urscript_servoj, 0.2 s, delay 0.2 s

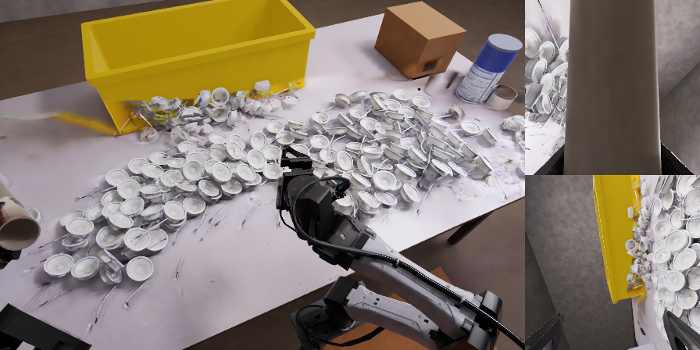R joints 27 43 41 -12 38 104, 292 -196 314, 96 -19 -19, -17 12 -98, 92. L joints 44 100 85 -32 72 -60, 403 395 294, 82 -53 -23, 34 10 94, 70. Camera -107 31 874, 56 -24 -79, -39 -92 0
servoj([0.4755, 0.7518, 0.7127, -0.2130, 0.6595, 1.8131]) # right
rq_move(0) # right
servoj([0.7647, 1.7463, 1.4844, -0.5603, 1.2498, -1.0546]) # left
rq_move(60) # left

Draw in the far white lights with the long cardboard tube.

servoj([0.7734, 1.7272, 1.4734, -0.5675, 1.2668, -1.0458]) # left
rq_move(176) # left
